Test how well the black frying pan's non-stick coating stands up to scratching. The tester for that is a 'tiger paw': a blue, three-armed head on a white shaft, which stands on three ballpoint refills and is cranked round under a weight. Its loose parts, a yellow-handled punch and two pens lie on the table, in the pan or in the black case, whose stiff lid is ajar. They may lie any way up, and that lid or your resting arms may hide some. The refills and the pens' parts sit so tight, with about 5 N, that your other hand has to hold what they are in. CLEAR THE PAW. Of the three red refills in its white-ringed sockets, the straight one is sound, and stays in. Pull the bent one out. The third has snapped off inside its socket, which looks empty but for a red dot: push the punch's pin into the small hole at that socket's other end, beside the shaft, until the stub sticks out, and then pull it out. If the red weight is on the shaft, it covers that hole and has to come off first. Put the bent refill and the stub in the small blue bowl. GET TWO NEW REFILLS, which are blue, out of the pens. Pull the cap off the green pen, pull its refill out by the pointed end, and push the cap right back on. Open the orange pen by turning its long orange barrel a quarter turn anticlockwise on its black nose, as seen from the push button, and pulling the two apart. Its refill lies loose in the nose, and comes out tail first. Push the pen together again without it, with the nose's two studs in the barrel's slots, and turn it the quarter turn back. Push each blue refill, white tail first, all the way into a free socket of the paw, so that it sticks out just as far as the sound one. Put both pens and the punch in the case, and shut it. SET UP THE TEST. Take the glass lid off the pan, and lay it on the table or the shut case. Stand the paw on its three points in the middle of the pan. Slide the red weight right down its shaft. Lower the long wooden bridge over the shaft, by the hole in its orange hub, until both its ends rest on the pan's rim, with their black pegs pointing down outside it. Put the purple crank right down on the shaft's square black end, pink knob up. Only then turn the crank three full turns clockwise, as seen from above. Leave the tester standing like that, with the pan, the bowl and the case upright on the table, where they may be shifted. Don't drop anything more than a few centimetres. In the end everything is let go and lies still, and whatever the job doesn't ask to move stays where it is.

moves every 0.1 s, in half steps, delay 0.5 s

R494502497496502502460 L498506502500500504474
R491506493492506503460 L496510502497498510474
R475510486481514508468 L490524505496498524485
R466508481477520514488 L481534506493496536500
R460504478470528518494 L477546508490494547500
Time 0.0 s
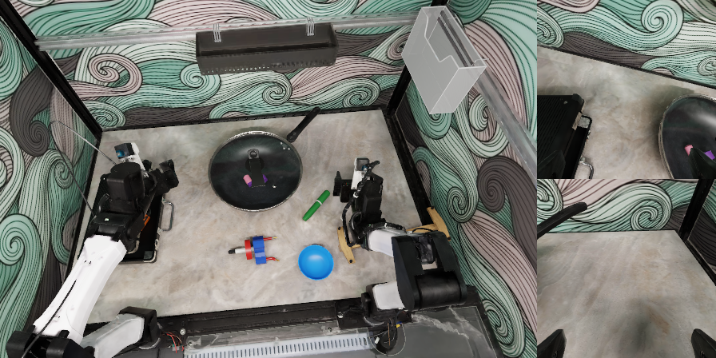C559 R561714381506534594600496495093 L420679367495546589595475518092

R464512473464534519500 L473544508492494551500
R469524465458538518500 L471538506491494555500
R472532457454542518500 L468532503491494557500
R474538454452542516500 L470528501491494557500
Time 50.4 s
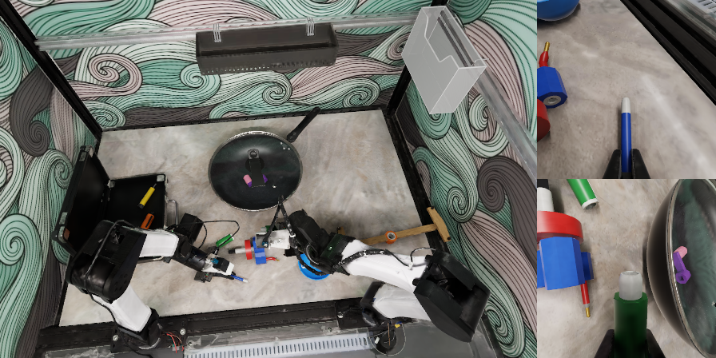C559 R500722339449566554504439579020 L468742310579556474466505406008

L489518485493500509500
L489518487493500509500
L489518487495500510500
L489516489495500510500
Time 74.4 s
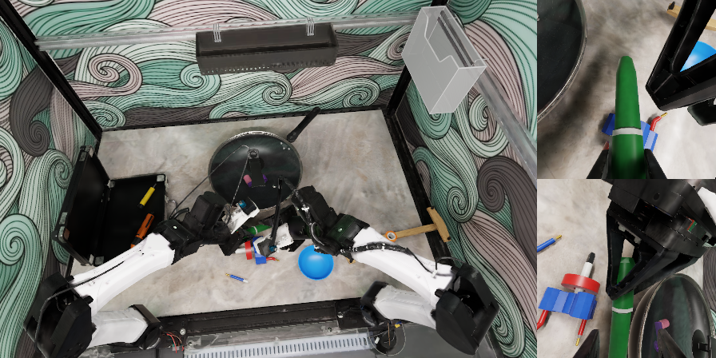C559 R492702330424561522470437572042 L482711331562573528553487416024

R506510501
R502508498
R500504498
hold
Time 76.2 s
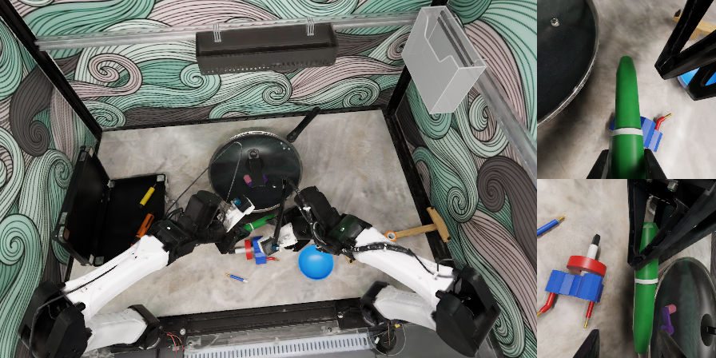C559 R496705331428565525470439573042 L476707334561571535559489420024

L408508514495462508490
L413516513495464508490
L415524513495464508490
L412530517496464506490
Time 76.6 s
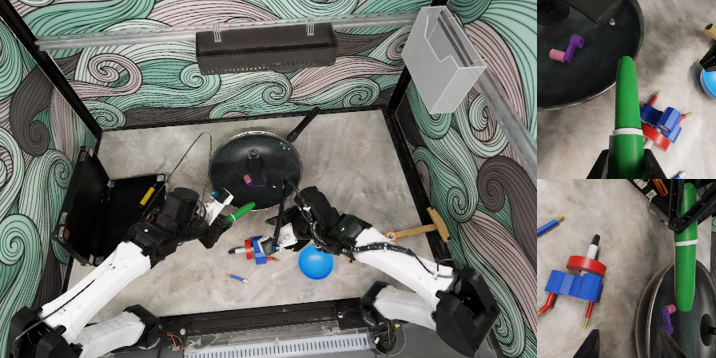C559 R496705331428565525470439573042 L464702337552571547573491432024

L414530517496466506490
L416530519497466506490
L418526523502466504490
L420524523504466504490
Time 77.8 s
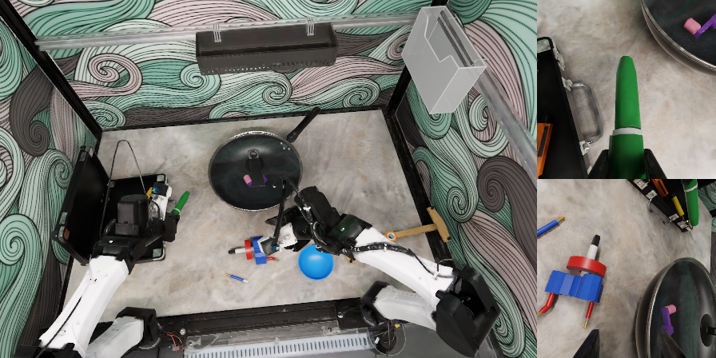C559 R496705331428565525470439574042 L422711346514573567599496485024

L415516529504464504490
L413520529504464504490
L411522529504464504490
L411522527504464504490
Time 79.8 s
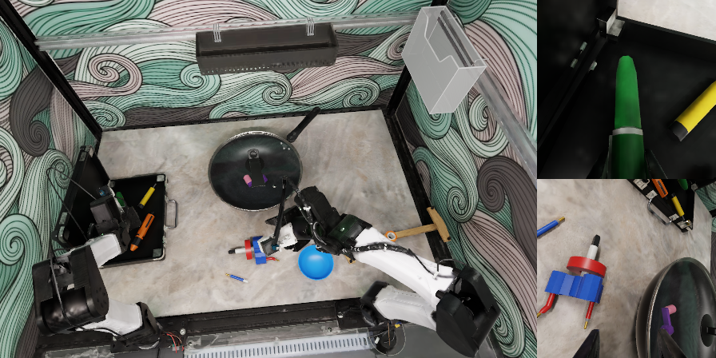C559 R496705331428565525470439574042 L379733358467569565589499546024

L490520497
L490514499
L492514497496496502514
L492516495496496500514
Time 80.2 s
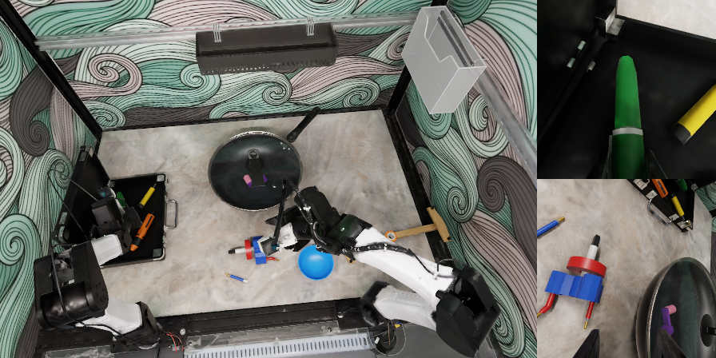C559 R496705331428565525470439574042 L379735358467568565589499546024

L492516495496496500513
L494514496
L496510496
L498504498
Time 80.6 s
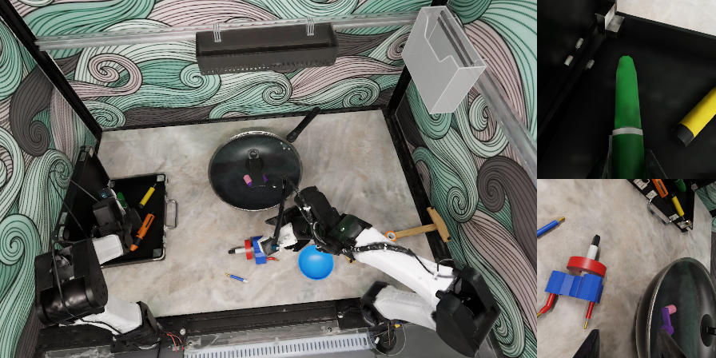C559 R496705331428565525470439574042 L379735359466567566589499546024

hold
hold
hold
hold
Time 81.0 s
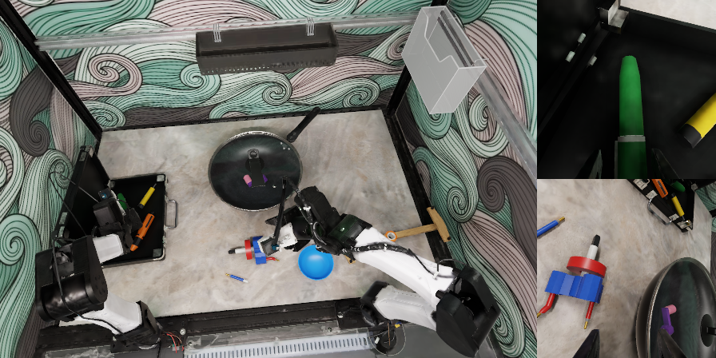C559 R496705331428565525470439574042 L378737358465568565588499548037

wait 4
L503490494
L505480488
L514458475496504502500
L521434466494508503500
L526436456485518507500
L530456452473526510500
L534482451463536511500
L536490453459542513500
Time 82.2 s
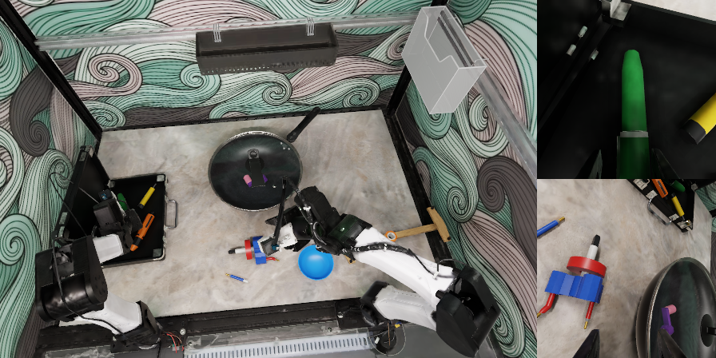C559 R496705331428565525470439574042 L378734356465569564588500548037

L538490453459546513500
L540486453459548511500
L540482455461552509500
L542480453463552509500
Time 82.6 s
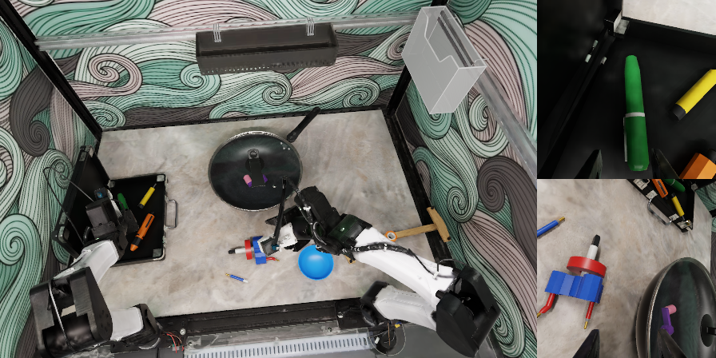C559 R496705331428565525470439574042 L380727351466572561591507542037

L542486451465554507500
L542492451465554505500
L533494463476542502500
L531500471480536500500
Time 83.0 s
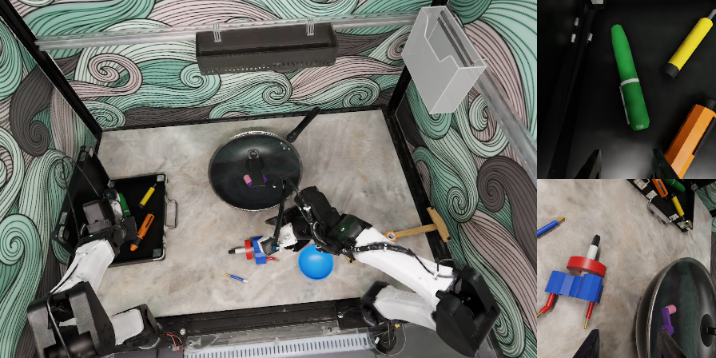C559 R496705331428565525470439574042 L384725343473583550596520518037

L528502476486532499500
L526502482488530499500
L525502486492526497500
L523502488492524497500
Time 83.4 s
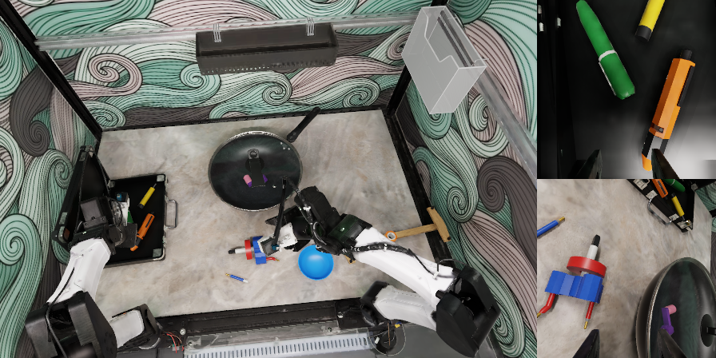C559 R496705331428565525470439574042 L388726337480589540597524495037

L523506488494522497500
L521508488492520497500
L521512486492518495500
L521510486494514496500
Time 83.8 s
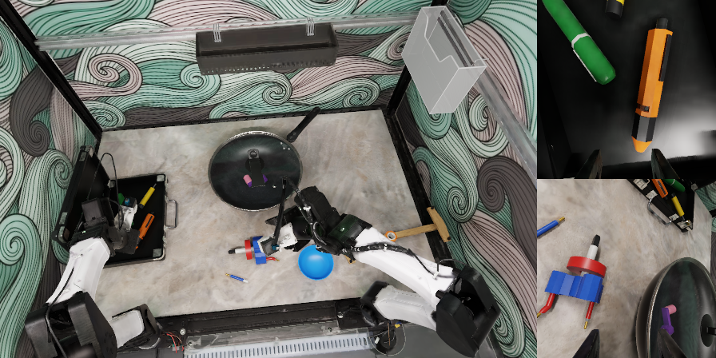C559 R496705331428565525470439574042 L390727334483592536596524484037

L519510488495512494500
L519510488495510494500
L519508490497508494500
L519508490497508494500
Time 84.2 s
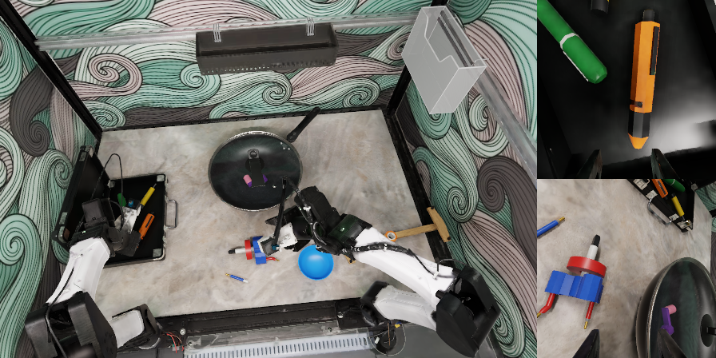C559 R496705331428565525470439574042 L390727334484592535594525477037

L519508490497508494500
L515506491496506496500
L510502495
L504500496
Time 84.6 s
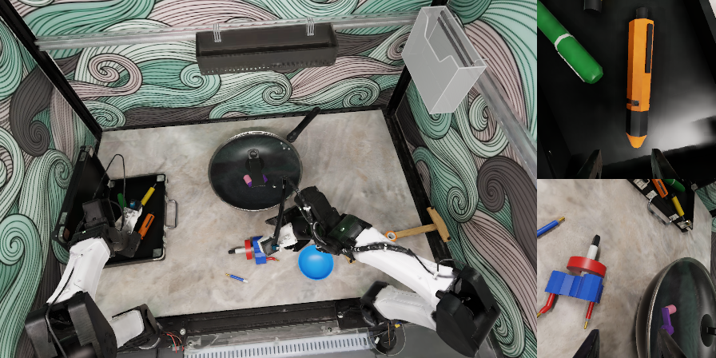C559 R496705331428565525470439574042 L390728333485592535594525475037

hold
hold
L500496502
L500496502
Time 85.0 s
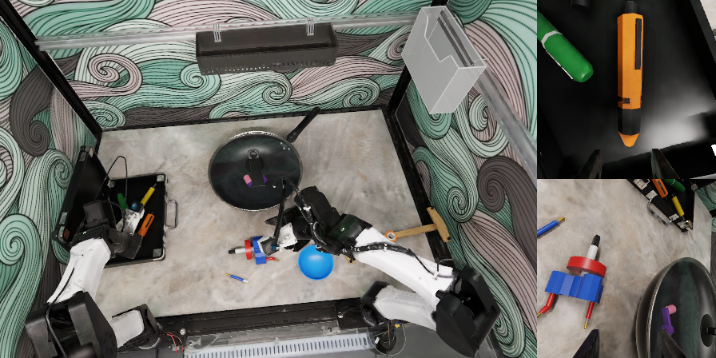C559 R496705331428565525470439574042 L392729332488593533594522473037

L500496502
hold
hold
hold
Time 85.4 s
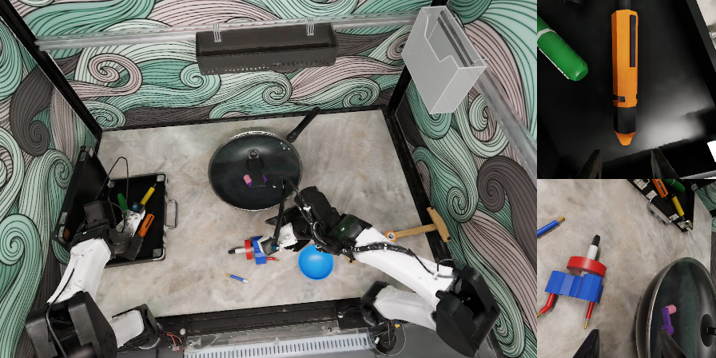C559 R496705331428565525470439574042 L392729332489594533594521472037

hold
L498508504
L497516508
L495532514500502500500
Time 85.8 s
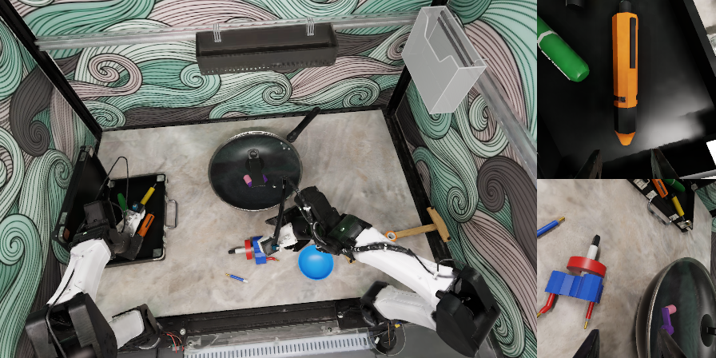C559 R496705331428565525470439574042 L393729332489593534593522472037

L494544518
L492546519
L492534519
L492524521506502501500
L492520519506502501500
L494522518
L495524516
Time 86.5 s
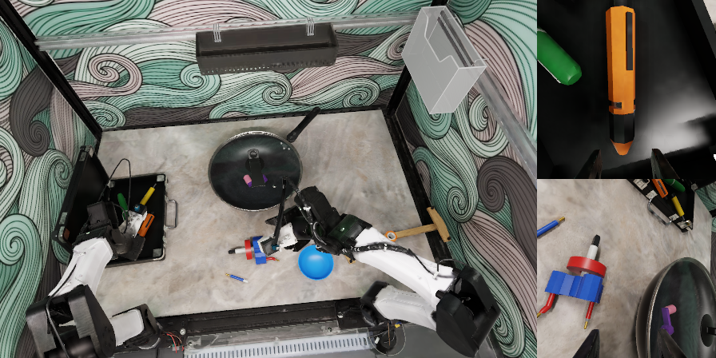C559 R496705331428565525470439574042 L393735333489594532594520471037

L495524514
L495518512
L497516510
L497514510
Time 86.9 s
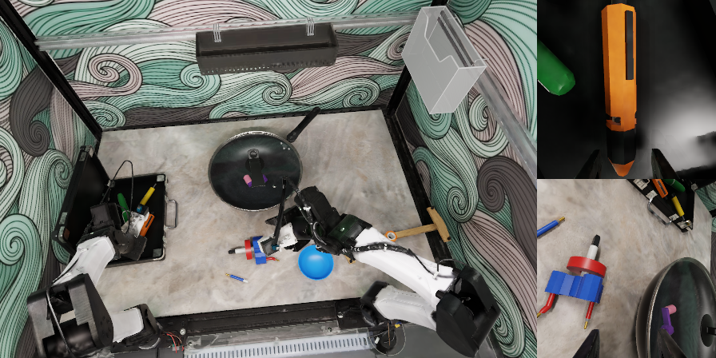C559 R496705331428565525470439574042 L392737335489594533593521471037

L497514506
L498512504
L500510504
L500510502
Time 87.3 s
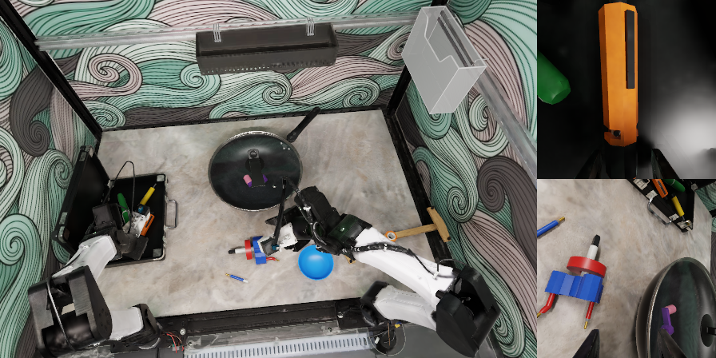C559 R496705331428565525470439574042 L392739336489593534593522471037

L500510502
L500510500
L500510498
L502510496
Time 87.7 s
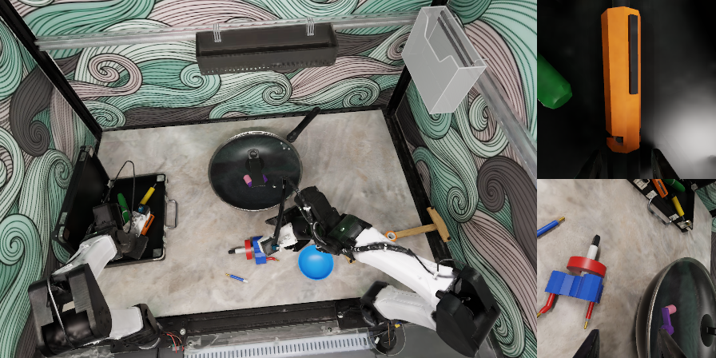C559 R496705331428565525470439574042 L391740336489593535593522471037

L502510496
L503510494
L503510494496500500464
L501510494496500500464
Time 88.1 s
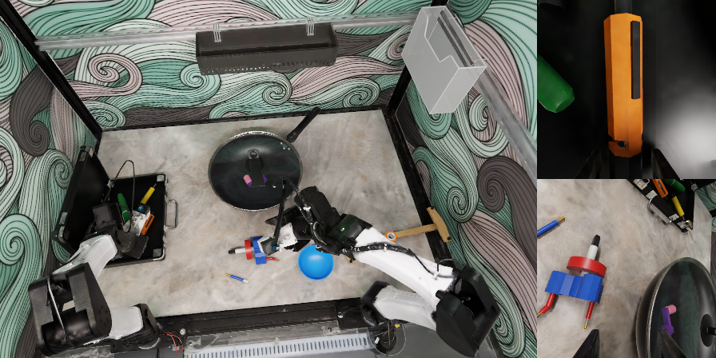C559 R496705331428565525470439574042 L391740337489593536593522471037

L501508494496500500479
L501506494496500500479
L501508494496500500479
L501508494
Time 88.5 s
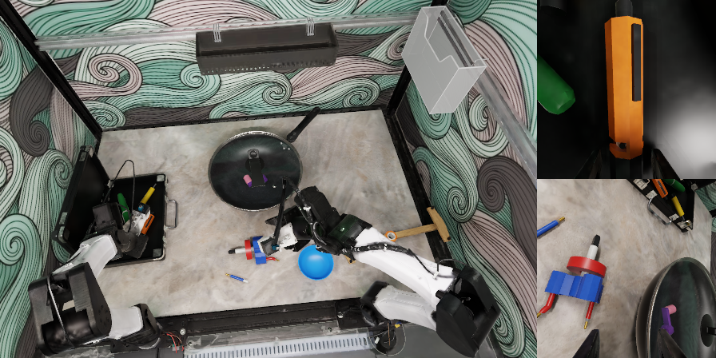C559 R496705331428565525470439574042 L391740337489593536593522470022

L501506494
L501506494
L501506494
L501508494
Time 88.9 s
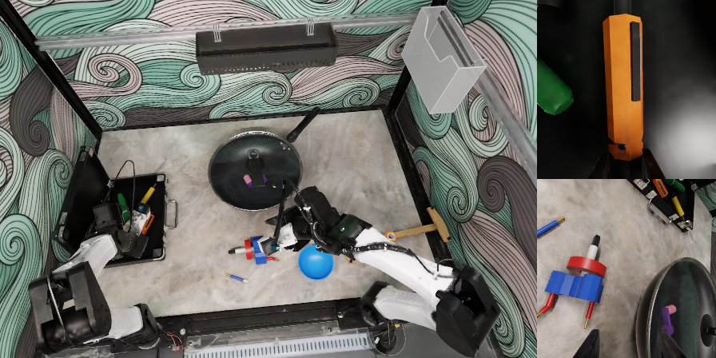C559 R496705331428565525470439574042 L391740337489593536593522470022

L501508494
L501508494
L501508494
R496500498500496500500 L501496494
R492498495502492500500 L501484494
R483492490508480503500 L501454494
R473488486512470505500 L499424494
R475488488512472505500 L498422498
R467482487515466507500 L510412499504502498490
R461474485519460510500 L527414486501506494490
R465474491517466510500 L525430486499504494490
R465472489517468510500 L546440482499508488490
R465470487517468510500 L565456473498510482490
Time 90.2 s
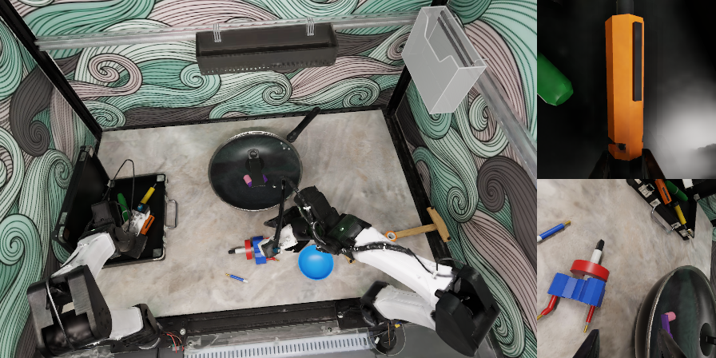C559 R494706329426564519463437569042 L392733336490594534593521470022

R461472487517464510500 L581458465498512478490
R461472485517464510500 L587454465500510476490
R463474483517464510500 L589456464498510474490
R464476481517464510500 L590460462496508474490
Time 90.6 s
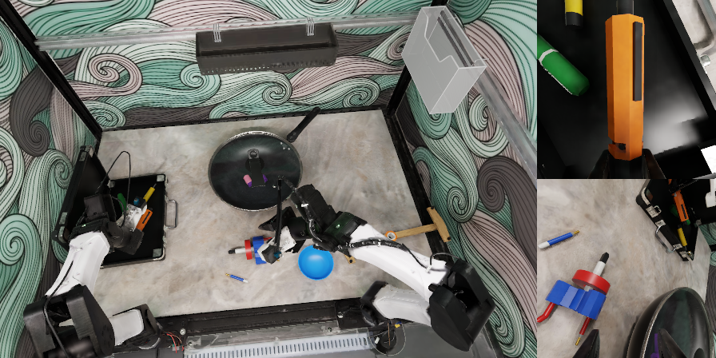C559 R491704327422562511456433559042 L396726334494595532592517466022

R469478485513470509500 L567466472498504480490
R471480485513472507500 L567466472498504478490
R473482486513472507500 L571464470498504478490
R471480483513468507500 L583460465498508474490
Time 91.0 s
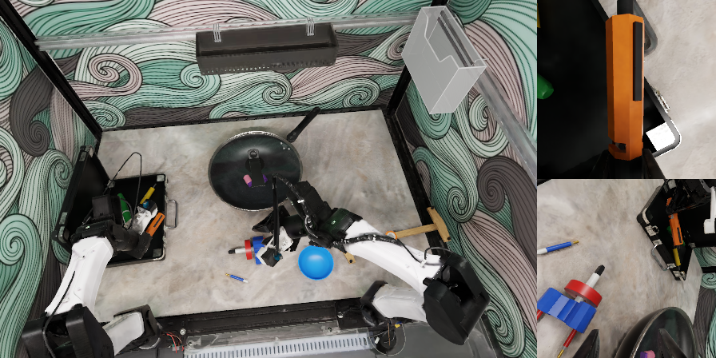C559 R487702325419559504450429549042 L407722330506595531591508458022

R475486486509474507500 L567464474500504478490
R481490486506478504500 L565464471498504478490
R485492487504482502500 L571464470498504476490
R485492489504484502500 L585462465498508474490
